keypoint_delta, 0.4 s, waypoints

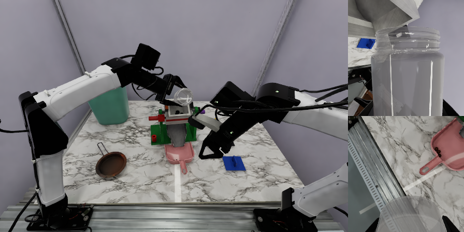R 110 400 308, -49 87 3, 50 26 83, 62. L 36 313 493, 85 51 13, 35 -73 58, 63. Camera 636, 1 64 77, 100 -1 0

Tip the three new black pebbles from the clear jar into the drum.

R500500500505503509494497491 L496503504490530473505484491
